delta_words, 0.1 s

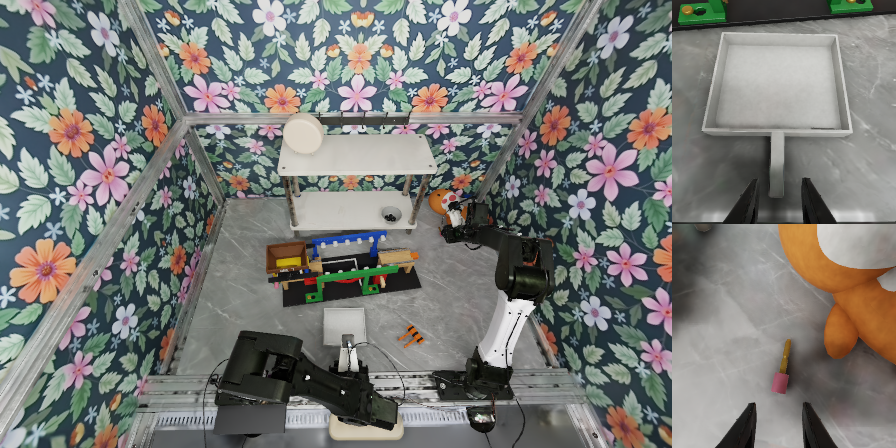R 441 859 652, -13 78 62, 98 1 19, 32. L 34 859 193, -1 70 71, 100 0 1, 31. Camera 908, 0 78 63, 100 0 0

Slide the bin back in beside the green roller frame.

R right 0 open 1 L down 7 away 7 tipaway 0 open 1
